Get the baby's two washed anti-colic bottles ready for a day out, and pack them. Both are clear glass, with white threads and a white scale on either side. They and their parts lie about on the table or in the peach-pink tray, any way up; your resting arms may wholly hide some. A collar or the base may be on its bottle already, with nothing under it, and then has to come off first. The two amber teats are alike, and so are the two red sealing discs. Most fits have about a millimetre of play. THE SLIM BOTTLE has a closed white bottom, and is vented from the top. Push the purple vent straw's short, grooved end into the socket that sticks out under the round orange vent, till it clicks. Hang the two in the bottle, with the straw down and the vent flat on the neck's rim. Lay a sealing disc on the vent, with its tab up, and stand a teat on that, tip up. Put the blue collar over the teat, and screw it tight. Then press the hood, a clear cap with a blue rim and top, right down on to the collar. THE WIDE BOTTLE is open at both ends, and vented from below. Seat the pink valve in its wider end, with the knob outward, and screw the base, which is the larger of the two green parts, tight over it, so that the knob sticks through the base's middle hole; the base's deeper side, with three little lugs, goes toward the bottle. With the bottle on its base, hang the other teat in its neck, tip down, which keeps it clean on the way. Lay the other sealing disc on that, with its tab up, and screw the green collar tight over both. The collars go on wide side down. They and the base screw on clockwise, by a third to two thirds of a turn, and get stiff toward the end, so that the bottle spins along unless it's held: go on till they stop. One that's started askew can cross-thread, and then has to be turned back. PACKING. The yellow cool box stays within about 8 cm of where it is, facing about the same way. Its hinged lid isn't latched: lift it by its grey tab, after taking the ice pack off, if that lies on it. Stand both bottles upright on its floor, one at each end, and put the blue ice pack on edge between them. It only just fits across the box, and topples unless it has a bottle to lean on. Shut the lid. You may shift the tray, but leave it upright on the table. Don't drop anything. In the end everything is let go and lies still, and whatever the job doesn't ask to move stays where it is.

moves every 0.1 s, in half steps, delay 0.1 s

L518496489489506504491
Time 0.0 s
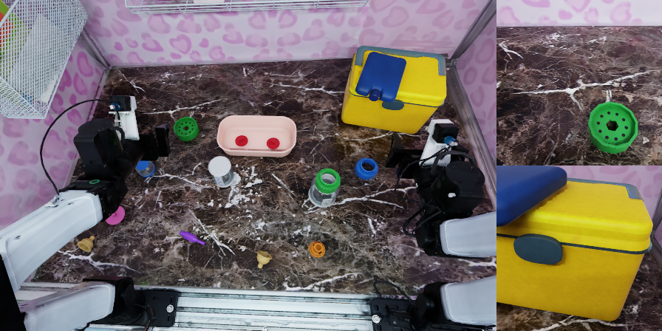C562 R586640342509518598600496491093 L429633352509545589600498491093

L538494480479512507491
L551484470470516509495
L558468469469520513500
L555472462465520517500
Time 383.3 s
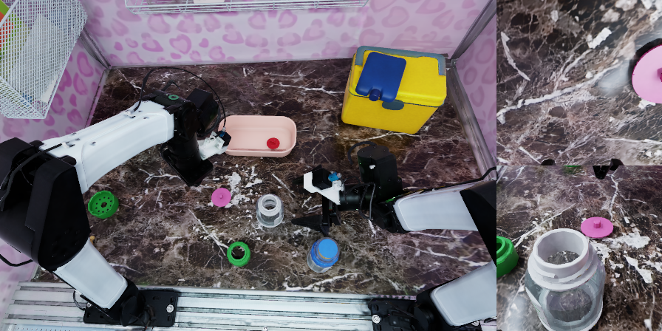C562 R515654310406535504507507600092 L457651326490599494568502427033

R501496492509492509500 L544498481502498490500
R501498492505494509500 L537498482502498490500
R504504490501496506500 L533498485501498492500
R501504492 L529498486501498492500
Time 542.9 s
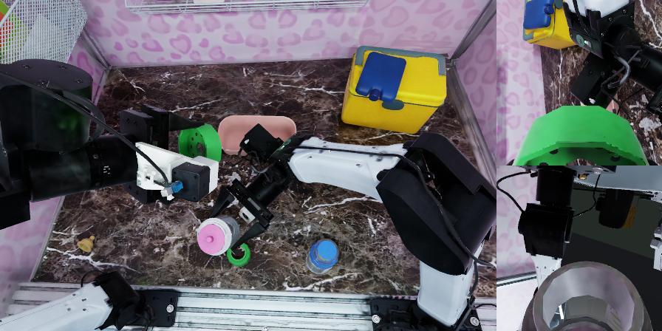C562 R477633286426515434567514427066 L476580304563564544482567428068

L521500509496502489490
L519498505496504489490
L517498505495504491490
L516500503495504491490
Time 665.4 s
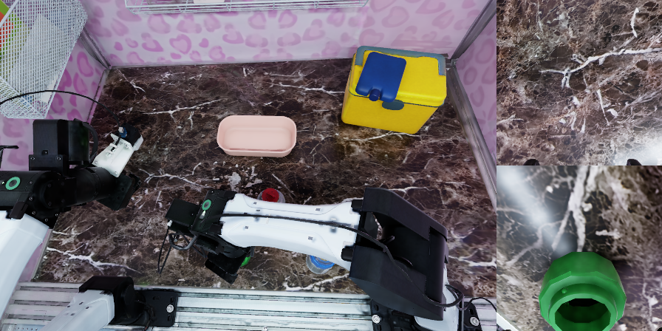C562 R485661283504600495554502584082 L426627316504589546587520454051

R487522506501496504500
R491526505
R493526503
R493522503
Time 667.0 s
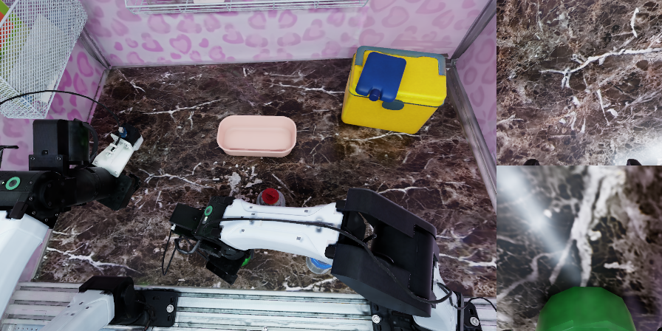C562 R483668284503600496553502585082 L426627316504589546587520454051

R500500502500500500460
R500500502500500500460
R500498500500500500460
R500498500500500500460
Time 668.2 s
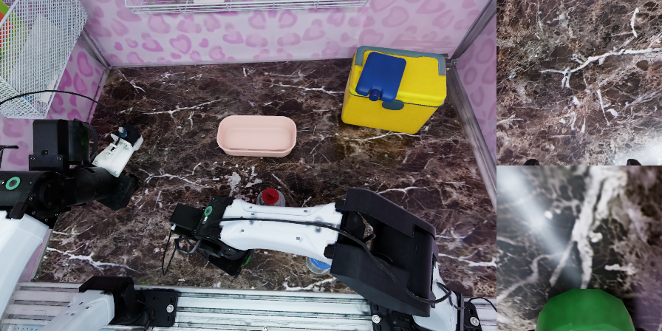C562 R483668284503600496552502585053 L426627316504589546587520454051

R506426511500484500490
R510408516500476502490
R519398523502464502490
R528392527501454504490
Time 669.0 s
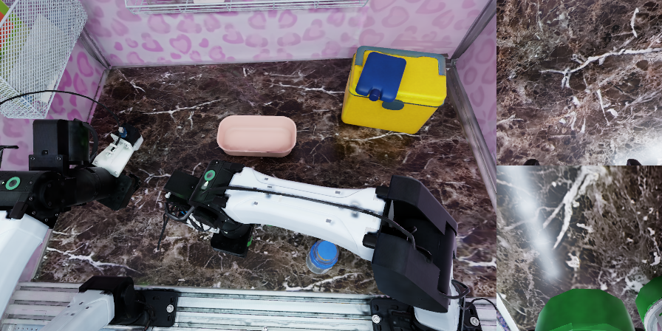C562 R485649291504600496524503597053 L426627316504589546587520454051

R541402523500440500490
R541408523500440500490
R541424523500440500490
R539438521500438500490
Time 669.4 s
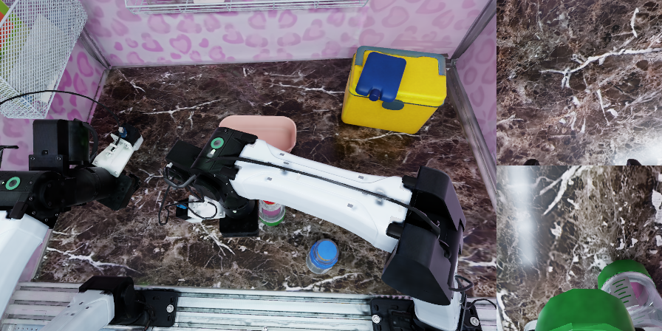C562 R489638297505600497496504600053 L426627316504589546587520454051

R540452519500438502490
R535460520499438504490
R535464524501440504490
R533470524501440504490
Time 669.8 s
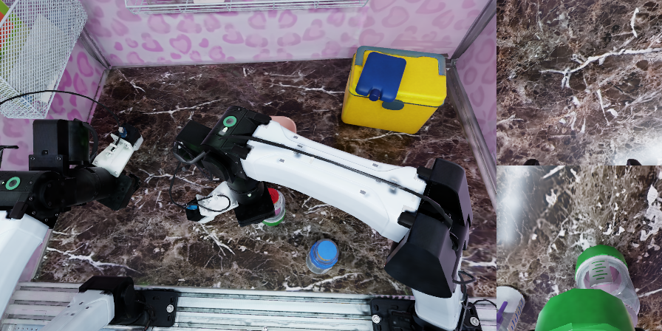C562 R493635302507600497469505595053 L426627316504589546587520454051

R524472512501456504490
R523474508499458504490
R523476506499460504490
R525478508499462504490
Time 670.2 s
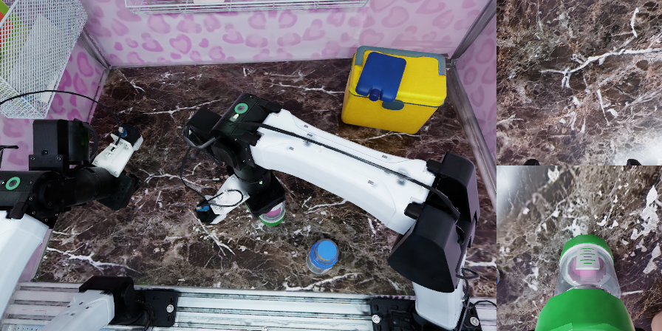C562 R495635306507600499448505585053 L426627316504589546587520454051

R522478504499474504490
R518476503501476504490
R516476503501476504490
R517476505501474504490
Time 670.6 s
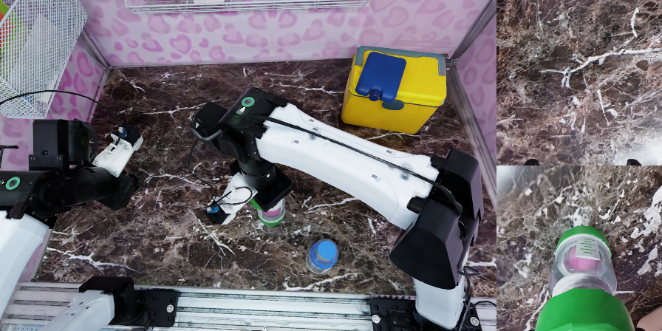C562 R497635308507600499437506577053 L426627316504589546587520454051

R516478503501480504490
R514478500501482504490
R514478500501484504490
R512476498501488506490
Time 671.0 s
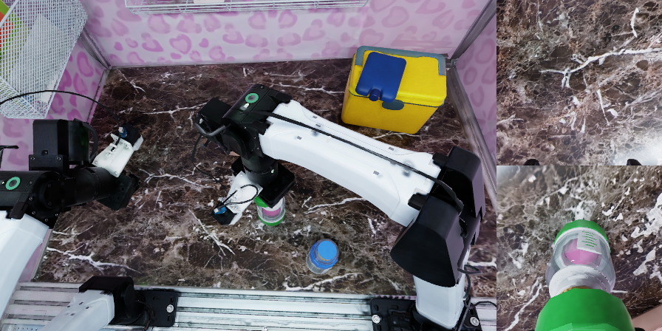C562 R498635310508600499429506570053 L426627316504589546587520454051

R511476498501494506490
R507476495501498506490
R505476493501498506490
R505476493501500506490
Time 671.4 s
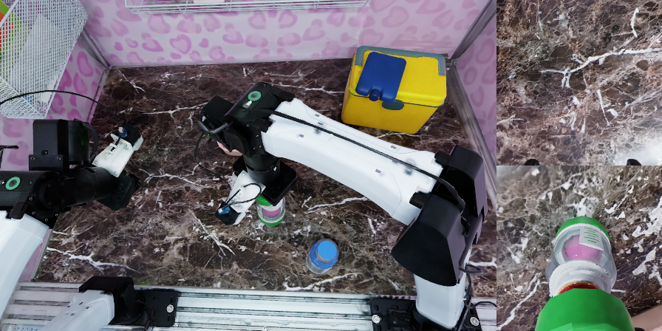C562 R499635310508600499427506568053 L426627316504589546587520454051

R505476493501500506490
R505480495
R503488494
R503500494
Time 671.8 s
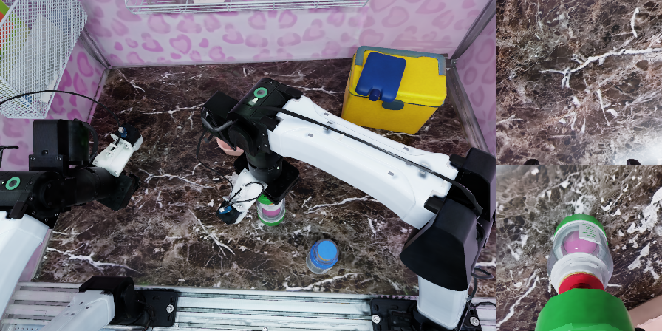C562 R499632310505600501426503568053 L426627316504589546587520454051

R501506494
R501504496
hold
hold
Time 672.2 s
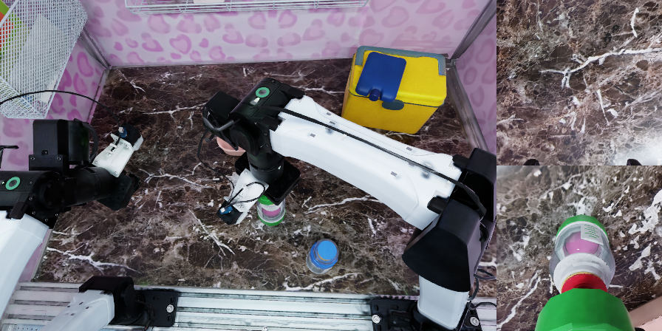C562 R500632310505600500427503568053 L426627316504589546587520454051

hold
R502508502
R503512505502500500490
R505518507
R503518509
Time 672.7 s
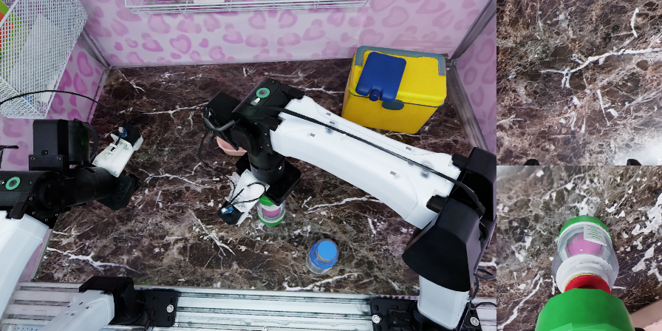C562 R501633309506600499427505568053 L426627316504589546587520454051

R498512514507500505490
R497508518509500508490
R495504515509498508490
R493498515509498508490
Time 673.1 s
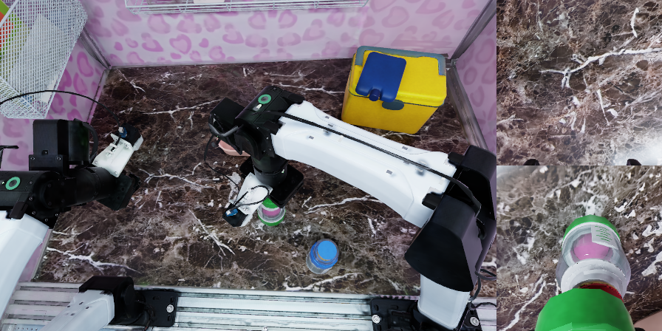C562 R502636310507600498427506568053 L426627316504589546587520454051

R492494511507498505490
R492494509507500505490
R492494509505500505490
R493494507505500505490
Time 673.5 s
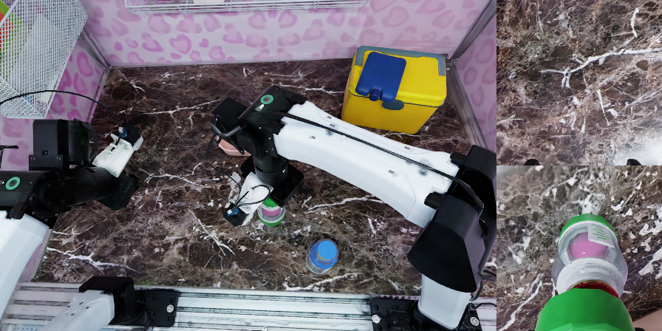C562 R502637310505600499427504568053 L426627316504589546587520454051

R495496507
R497496506
hold
hold
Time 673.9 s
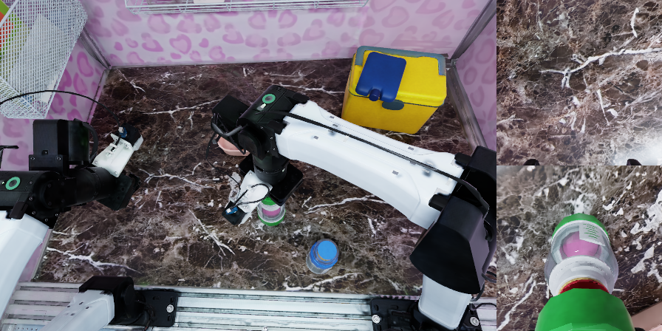C562 R501636311503600501427502568053 L426627316504589546587520454051

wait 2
R502508500
R504512501
R504518503
R501516504
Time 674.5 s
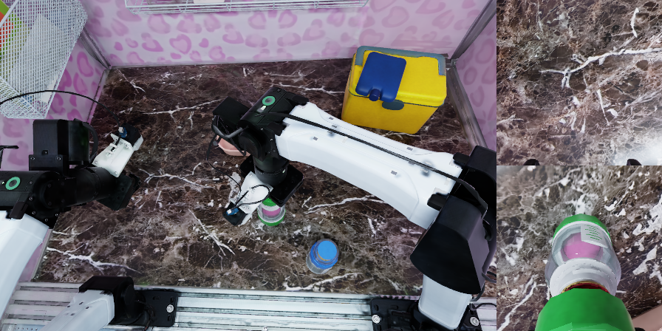C562 R501637311504600501427502568053 L426627316504589546587520454051

R499510504
R497506504
R497504504
hold
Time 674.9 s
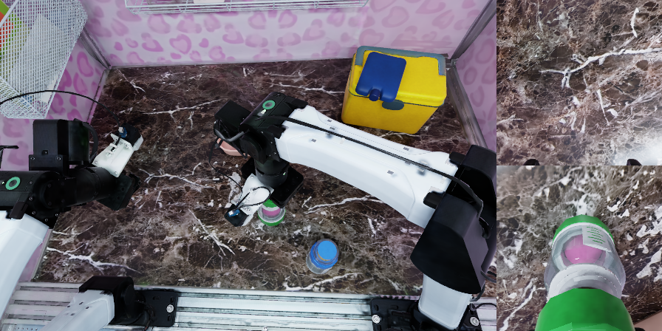C562 R501639311504600501427502568053 L426627316504589546587520454051

hold
hold
hold
R500502502
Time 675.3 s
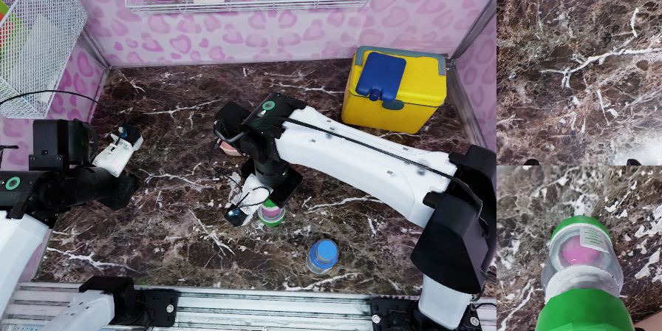C562 R501640311503600501427502568053 L426627316504589546587520454051

R500504502
R500504502
hold
hold
hold
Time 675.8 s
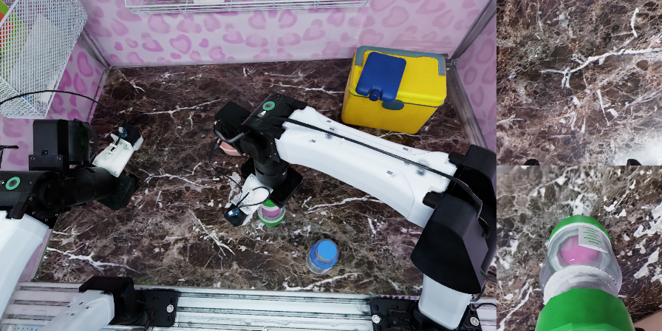C562 R501640311503600501427501568053 L426627316504589546587520454051

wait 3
R500506500
R500510498
R500512500
R498512500
R498510502
R498512500
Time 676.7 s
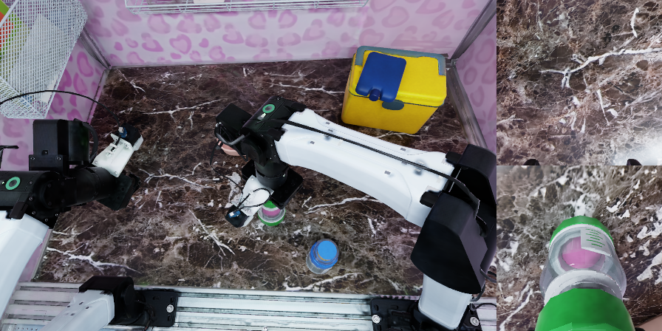C562 R501642311504600501427502568053 L426627316504589546587520454051

R498512500
R496512501
R498516502
R498516502
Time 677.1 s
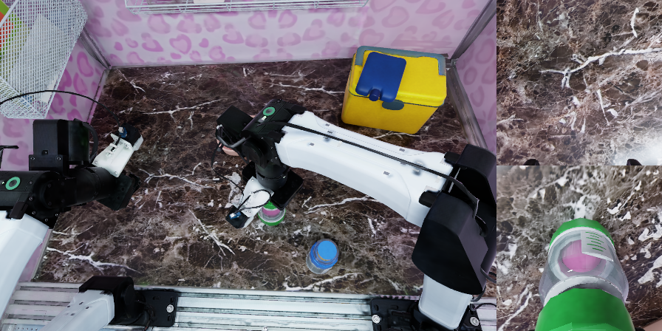C562 R501643311503600501427502568053 L426627316504589546587520454051

R496516501
R496516501
R500500500
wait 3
R500502500500536500490
R500502500498574502490
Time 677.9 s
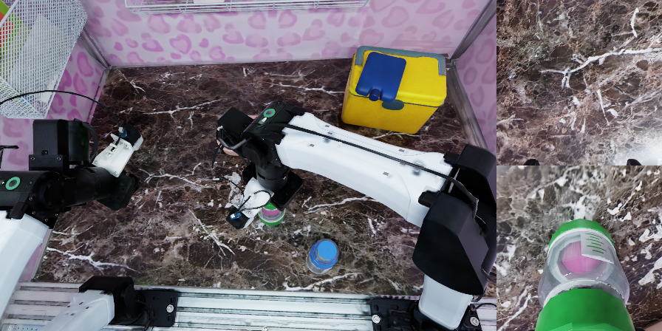C562 R501643311503600501427501569053 L426627316504589546587520454051

R500504498497606504490
R500506498497622504490
R499508496497630504490
R499510494495634505490
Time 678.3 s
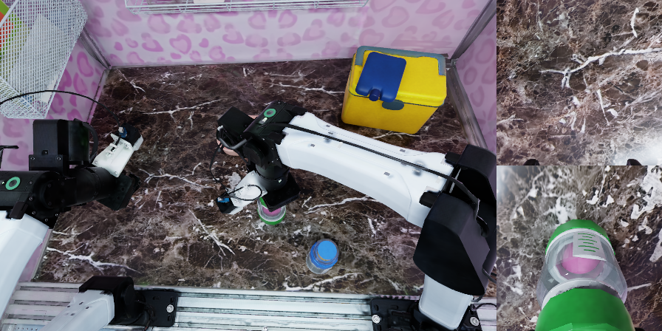C562 R502643312503600501463500593053 L426627316504589546587520454051

R499512494495638505490
R499512494495638505490
R497512493495638505490
R497512495495638505490
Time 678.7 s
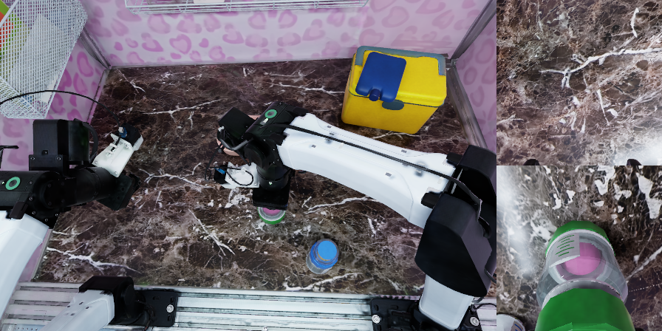C562 R503643311501600499526500597053 L426627316504589546587520454051

R497514495495638503490
R497514495495638503490
R495514495495638503490
R495516495495638503490
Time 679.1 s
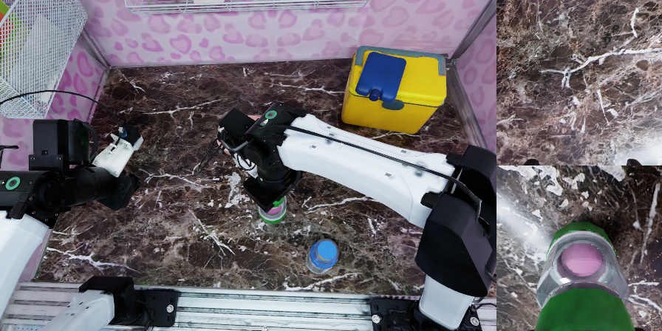C562 R504644310499600499579502562053 L426627316504589546587520454051

R495516495495638503490
R494518497495638503490
R494518497495638503490
R494518499495638503490
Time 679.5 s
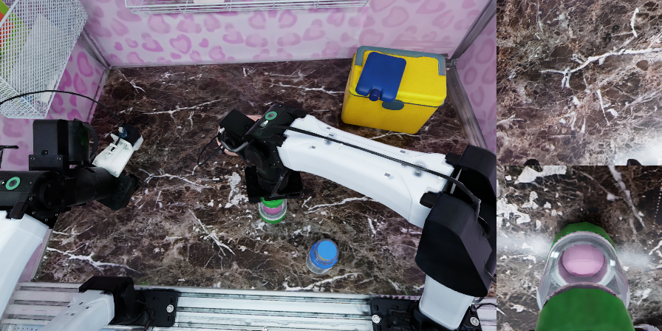C562 R503644309496600499600504502053 L426627316504589546587520454051

R496518499495638503490
R496520499496638501490
R496520499496638501490
R496522499496638501490
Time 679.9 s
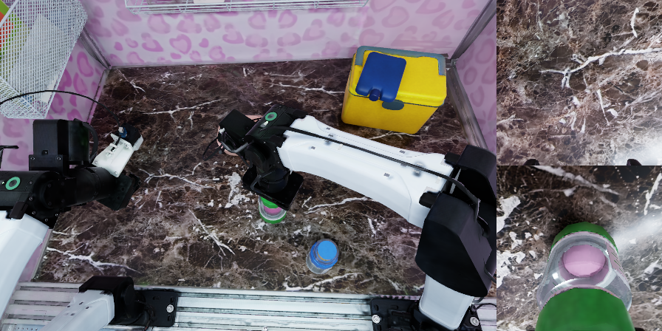C562 R503645308495600502581505442053 L426627316504589546587520454051

R496520499496602501490
R496522499498564500490
R496522499498534498490
R496522499498520498490
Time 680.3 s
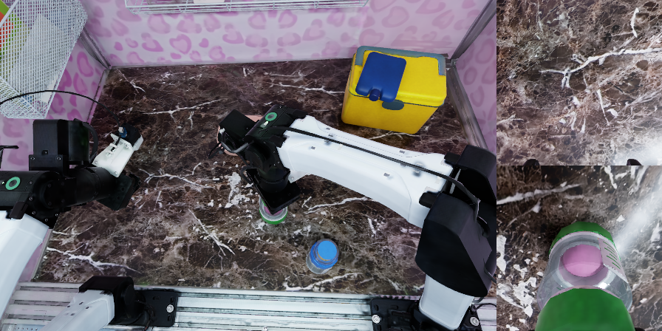C562 R502645308495600503547505412053 L426627316504589546587520454051

R500500500500500500490
R500500500500500500490
hold
hold
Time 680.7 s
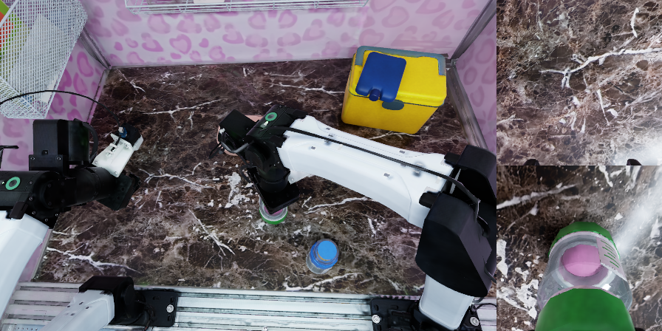C562 R502645308495600503543505410053 L426627316504589546587520454051

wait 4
R500480500500496500490 L515502505503510492540
R500460502502492500490 L531504507507518483540
R499448506504482501490 L547506510510526475521
R500442510506474503490 L557506511513532470500
